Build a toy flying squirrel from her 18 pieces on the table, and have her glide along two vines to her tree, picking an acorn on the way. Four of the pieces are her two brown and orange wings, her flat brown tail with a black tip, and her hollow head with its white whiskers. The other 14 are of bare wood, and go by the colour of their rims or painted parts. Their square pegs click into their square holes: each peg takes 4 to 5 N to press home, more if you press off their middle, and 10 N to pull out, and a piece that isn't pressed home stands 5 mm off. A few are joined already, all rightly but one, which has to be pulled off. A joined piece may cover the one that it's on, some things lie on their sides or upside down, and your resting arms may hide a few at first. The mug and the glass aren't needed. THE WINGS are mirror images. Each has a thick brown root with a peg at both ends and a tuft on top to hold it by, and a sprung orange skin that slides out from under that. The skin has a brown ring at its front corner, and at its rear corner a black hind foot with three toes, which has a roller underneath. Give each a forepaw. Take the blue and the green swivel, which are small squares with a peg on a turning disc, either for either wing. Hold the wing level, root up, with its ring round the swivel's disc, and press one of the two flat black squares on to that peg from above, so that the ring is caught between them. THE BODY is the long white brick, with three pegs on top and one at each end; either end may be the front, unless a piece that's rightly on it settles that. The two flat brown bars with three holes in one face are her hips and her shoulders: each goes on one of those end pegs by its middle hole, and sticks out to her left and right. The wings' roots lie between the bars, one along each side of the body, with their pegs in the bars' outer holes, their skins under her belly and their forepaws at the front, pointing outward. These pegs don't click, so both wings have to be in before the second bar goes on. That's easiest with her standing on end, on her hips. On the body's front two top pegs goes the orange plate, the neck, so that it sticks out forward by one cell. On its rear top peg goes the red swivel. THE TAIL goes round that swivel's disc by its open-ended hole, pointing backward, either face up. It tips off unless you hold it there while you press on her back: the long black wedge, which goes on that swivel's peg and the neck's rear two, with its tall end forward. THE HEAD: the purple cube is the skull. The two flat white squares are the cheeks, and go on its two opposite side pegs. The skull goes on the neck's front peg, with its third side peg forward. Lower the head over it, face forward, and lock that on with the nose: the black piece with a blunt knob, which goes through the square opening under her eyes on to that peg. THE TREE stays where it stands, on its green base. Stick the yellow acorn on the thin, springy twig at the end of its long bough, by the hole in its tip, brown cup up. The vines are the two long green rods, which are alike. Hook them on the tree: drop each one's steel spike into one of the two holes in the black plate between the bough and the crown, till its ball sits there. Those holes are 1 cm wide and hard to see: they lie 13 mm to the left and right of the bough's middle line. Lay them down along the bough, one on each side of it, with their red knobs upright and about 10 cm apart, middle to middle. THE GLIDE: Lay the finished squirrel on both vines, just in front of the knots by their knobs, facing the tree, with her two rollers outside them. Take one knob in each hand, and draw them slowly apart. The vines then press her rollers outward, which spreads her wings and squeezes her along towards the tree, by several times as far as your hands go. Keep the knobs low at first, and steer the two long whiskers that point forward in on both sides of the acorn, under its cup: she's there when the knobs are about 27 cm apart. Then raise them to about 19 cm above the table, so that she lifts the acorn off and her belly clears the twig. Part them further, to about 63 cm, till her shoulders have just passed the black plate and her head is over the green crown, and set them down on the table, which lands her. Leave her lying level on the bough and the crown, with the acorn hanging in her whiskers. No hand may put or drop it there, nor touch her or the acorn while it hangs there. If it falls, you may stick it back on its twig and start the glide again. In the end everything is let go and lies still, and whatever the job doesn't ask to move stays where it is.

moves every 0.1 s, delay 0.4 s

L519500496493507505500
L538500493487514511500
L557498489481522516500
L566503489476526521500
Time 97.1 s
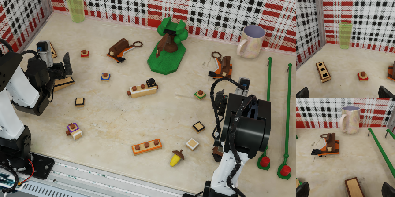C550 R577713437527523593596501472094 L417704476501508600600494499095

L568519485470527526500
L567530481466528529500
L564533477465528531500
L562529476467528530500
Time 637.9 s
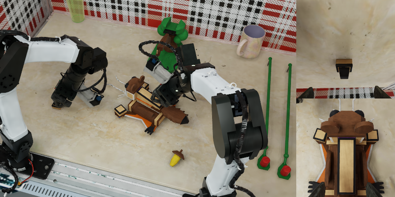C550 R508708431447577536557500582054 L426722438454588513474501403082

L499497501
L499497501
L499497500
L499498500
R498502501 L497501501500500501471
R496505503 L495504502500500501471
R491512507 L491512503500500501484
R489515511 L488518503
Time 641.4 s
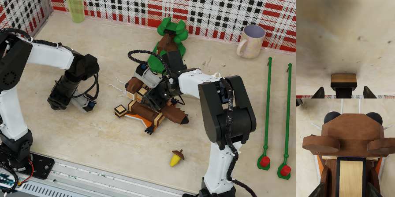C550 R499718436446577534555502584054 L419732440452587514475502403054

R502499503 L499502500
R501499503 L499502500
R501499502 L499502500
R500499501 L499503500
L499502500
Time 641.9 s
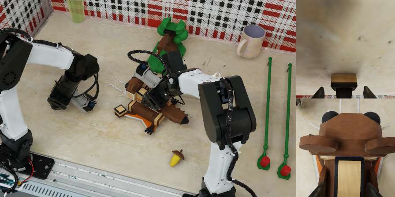C550 R500719436446577535555501583054 L419732440452587514475502403054

L500502500
hold
hold
R500499501500500501460 L500501500500500500460
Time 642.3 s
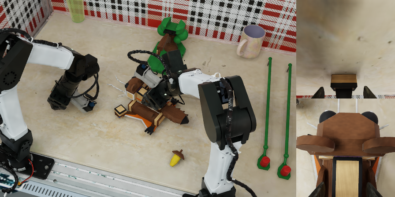C550 R500719437447577536556500583054 L419733440452587514475501403054

R500499500500500501460 L500501500500500500460
R500499500500500501465 L500501500500500500464
R500499500500500500470 L500501500500500500471
R500499500500500500470 L500501500500500500471
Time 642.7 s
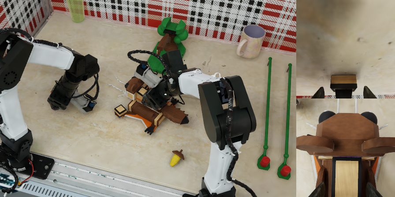C550 R500719437447577536556500583044 L419733440452587513475501403045

R500499500500500501470 L499501500499500501470
hold
hold
L499494500
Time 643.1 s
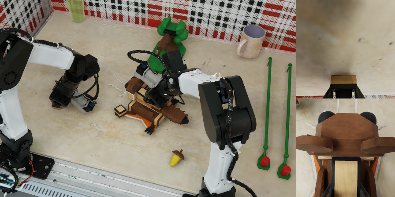C550 R500718437447577536556500583031 L419733441452587514475501403030

L499487499
L506472501497501495490
L514457503496502490490
L535452508490504475490
L551455507484507462490
L564465505476510453490
L572472501473513447490
L579476499470515444490
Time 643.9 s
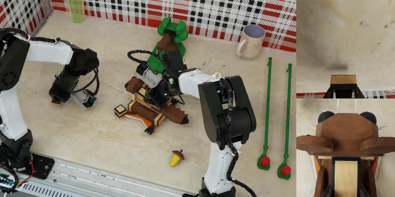C550 R500718437447577536556500583031 L421726442455589512474500403030

L584477499470516441490
L587471499471515438490
L588465500472514436490
L582464499474512439490
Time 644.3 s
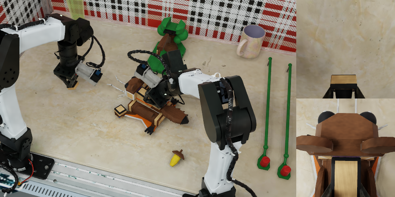C550 R500718437447577536556500583030 L436716449495600499468497405030

L576464499476511442490
L556474496482507455490
L539483495488503467490
L524487493493501478490
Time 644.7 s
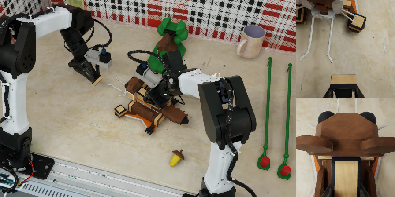C550 R500718437447577536556500583031 L457714454541586470453492412030

L517488495496500484490
L513490496496499488490
L511491497496499490490
L511490497497499491490
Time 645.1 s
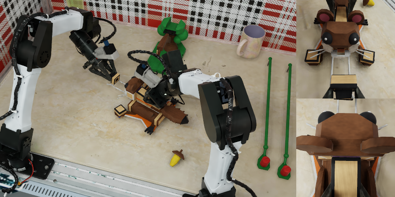C550 R500718437447577536556500583031 L471714455564561454444496417030

L511489497497499491490
L510489497497499492490
L510489497497499492490
L510489497497499492490
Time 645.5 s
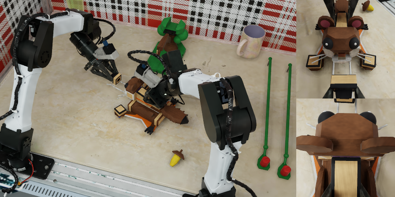C550 R500718437447577536556500583031 L472714454567557453444498417030

L510489497497498492490
L510489497497498492490
L510489497497498493490
L510487497497499493490
L510486497497498493490
L510486497496498493490
L509486498496498493490
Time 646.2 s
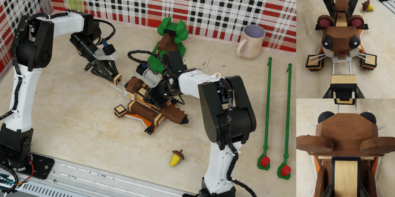C550 R500718437447577536556500583031 L472714454567557453443498418030

L509486497497498493490
L510486497496498493490
L510486497496499493490
L510486497496498493490
L510486497496498493490
L510486497496498493490
L509486497497498493490
L509486497497498493490
L508487498497498493490
L508488498497499494490
L507488498497499494490
L507488498497499494490
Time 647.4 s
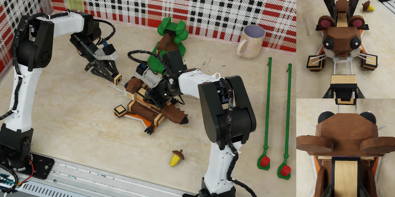C550 R500718437446577536556500583031 L472714454568556453444499417030

L507488498497499494490
L508491497497499494490
L509493496497499494490
L512499494497498494490
L513503492496498494490
L514502493497498495490
L516497495498498494490
L516495496498498494490
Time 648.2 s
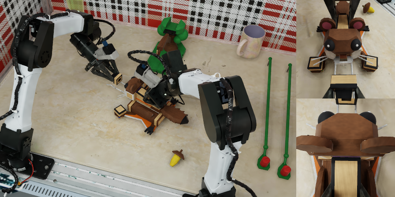C550 R500718437446577536556500583031 L473714454569555453444499417030

L515494495498498494490
L513493496498499494490
L513493495499499495490
L514495495500500495490
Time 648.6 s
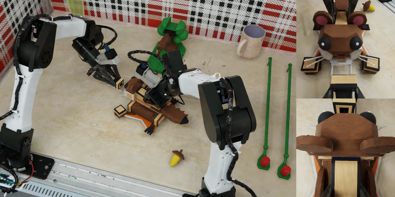C550 R500718437446577536556500583031 L474718452569555452444497417030

L513495494500500496490
L512495495501500496490
L510496495502500497490
L508496496502500497490
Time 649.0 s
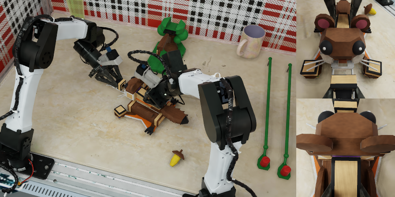C550 R500718437446577536556500583031 L476718451570552452445496416030

L507495496502501498490
L507495496
L507495496
L507495496
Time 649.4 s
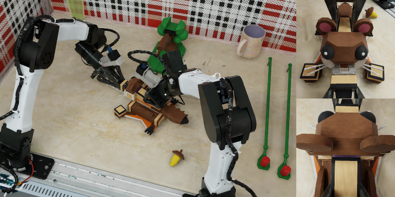C550 R500718437446577536556500583031 L478719451572550452446497416030

L507495496
L506495497
L504495498
L501496500
L500496501
L500496501
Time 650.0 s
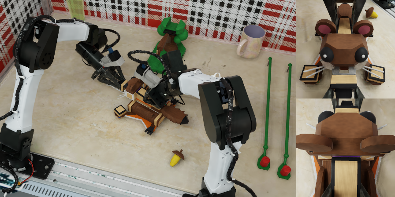C550 R500718437446577536556500583031 L479719450572550452445498416030

L500496501
L500496501
L500496501
L500496501
L500496501
L500496501
L500496501
L500496501
L499496500
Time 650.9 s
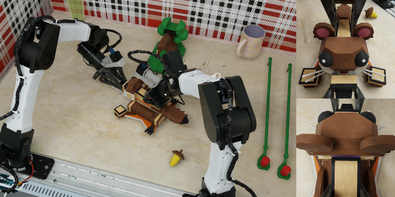C550 R500718437446577536556500583031 L480718450571551452445498417030

L499497500
L499497500
hold
hold
hold
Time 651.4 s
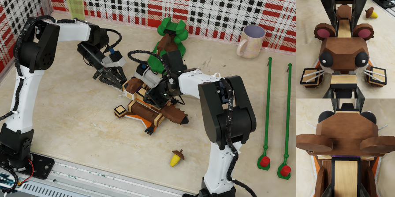C550 R500718437446577536556500583031 L480718450572551452445499417030

L497497501
L495496502
L493494504
L491492505
L492493506
L496497504
L500500500
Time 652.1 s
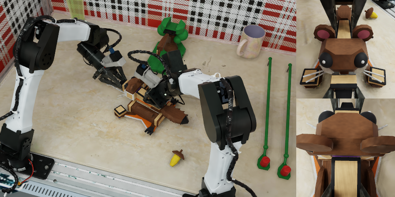C550 R500718437446577536556500583031 L480718449571551452445498417030

L504502498
L506504497
L505504498
L505503497
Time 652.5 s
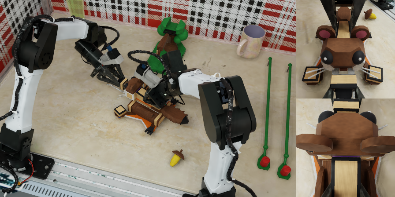C550 R500718437446577536556500583031 L478716450572550452445498416030

L505502497
L503501498
L502500499
L502499500
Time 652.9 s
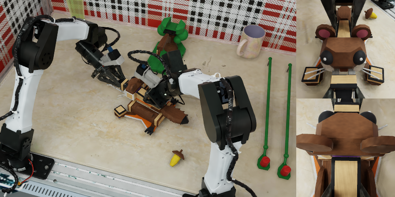C550 R500718437446577536556500583031 L479717450572550452445499416030

L502499500
L502499500
L502499500
L501499500
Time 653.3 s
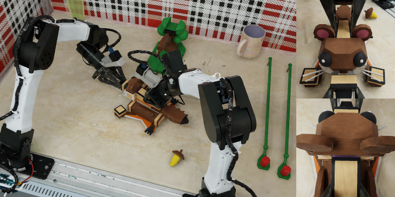C550 R500718437446577536556500583031 L479718450572551452445499416030

L501499500
L501499500
L501499499
L501499500
L501499499
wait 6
L502499499
L502499499
L504499498
L504499498
L504499498
L503499499
L502500500
